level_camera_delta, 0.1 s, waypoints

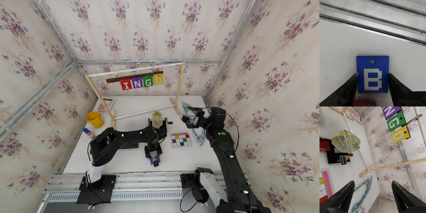R 172 517 376, -55 36 75, 23 -80 55, 80. L -33 777 199, 9 95 -30, -96 1 -26, 63. Camera 791, 1 77 64, 100 -1 0

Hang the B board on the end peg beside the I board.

R500536484495484497486 L500477500500500500492
